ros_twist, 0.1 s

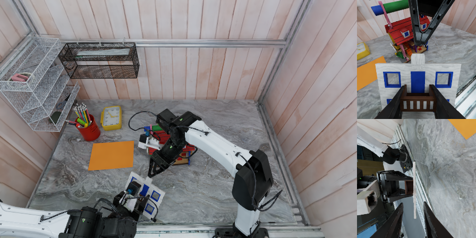R 177 22 219, -42 58 -69, 64 -36 -68, 37. L 116 69 162, 77 -43 -47, -52 -85 -7, 50. Camera -124 -62 877, 64 -1 -77, -1 -100 0

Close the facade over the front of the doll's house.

right_twist: {linear: {x: -0.011, y: 0.008, z: -0.006}, angular: {x: 0.02, y: 0.02, z: 0.00}}
right_gripper: {position: 0.036}
left_twist: {linear: {x: 0.000, y: 0.000, z: 0.000}, angular: {x: -0.03, y: 0.01, z: 0.00}}
left_gripper: {position: 0.038}
